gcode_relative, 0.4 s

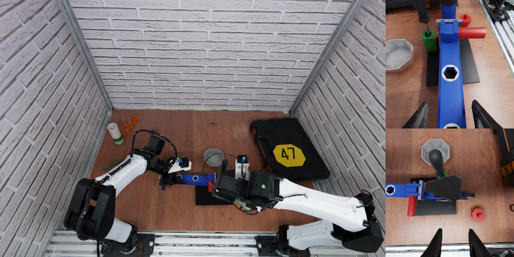R 159 -108 216, 53 -5 -85, -4 -100 4, 32. L 239 95 121, -4 -78 -62, -100 5 -1, 53. Camera -115 66 891, 63 -1 -78, 1 -100 2

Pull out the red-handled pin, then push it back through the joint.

T1 G91 G1 X-12.5 Y69.2 Z-55.0 A-0.4 B-9.9 C1.7 S31.6
T2 G91 G1 X1.2 Y-0.6 Z1.7 A-0.5 B-0.4 C0.0 S54.1
